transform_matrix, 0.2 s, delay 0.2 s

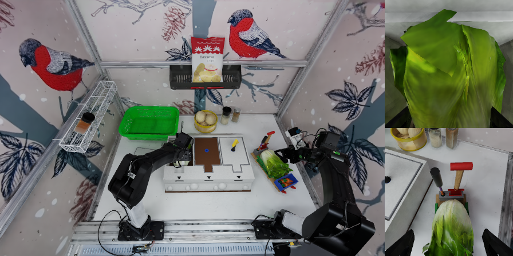R 303 -371 216, 66 25 -71, 34 -94 -1, 85. L 367 146 67, 47 1 -88, 0 -100 -1, 86. Camera -113 78 878, 65 -1 -76, -1 -100 0
right matrix: 0.666 0.345 0.661 0.303 0.238 -0.939 0.249 -0.371 0.706 -0.009 -0.708 0.216; gripper: 0.085
left matrix: 0.882 0.005 0.471 0.367 -0.001 -1.000 0.012 0.146 0.471 -0.011 -0.882 0.067; gripper: 0.086

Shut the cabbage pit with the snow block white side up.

right matrix: 0.667 0.346 0.660 0.304 0.240 -0.938 0.250 -0.371 0.706 -0.009 -0.708 0.216
left matrix: 0.922 -0.064 0.382 0.347 -0.069 -0.998 0.000 0.168 0.381 -0.027 -0.924 0.143; gripper: 0.087
